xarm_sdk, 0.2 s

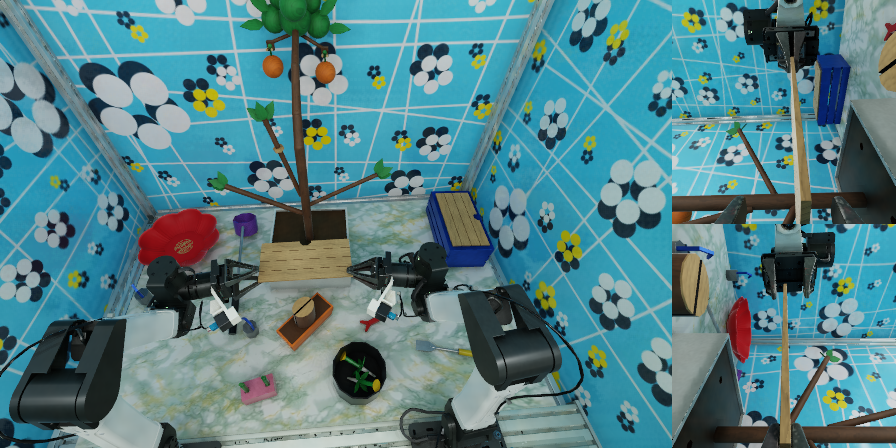R 326 -105 203, 15 99 1, -1 0 100, 5. L 328 119 212, 14 -99 0, 4 0 -100, 45. Camera -65 -43 839, 65 -4 -76, -7 -100 -1
right.set_servo_cartesian([325.8, -104.9, 203.2, 89.7, 0.8, 171.2])
right.set_gripper_position(44)
left.set_servo_cartesian([327.8, 119.2, 212.0, -89.9, 2.4, -172.0])
left.set_gripper_position(415)

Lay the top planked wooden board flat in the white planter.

right.set_gripper_position(0)
left.set_servo_cartesian([332.7, 109.6, 203.1, -90.3, 0.4, -171.5])
left.set_gripper_position(418)
